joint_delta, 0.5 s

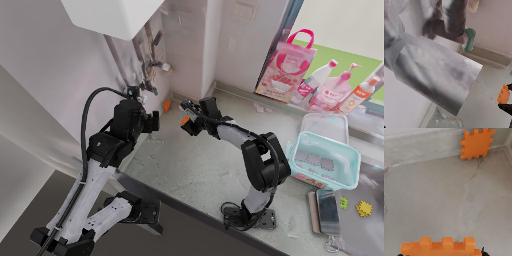R joints 28 100 59 -6 -21 -18, 370 31 95, 40 62 -67, 82 -58 -4, 54. L joints -22 53 66 -49 -18 -12, 277 177 302, 84 0 -55, 0 -100 0, 92. Camera -139 -15 928, 50 2 -86, 4 -100 0

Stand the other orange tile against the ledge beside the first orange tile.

R517673528810381507490
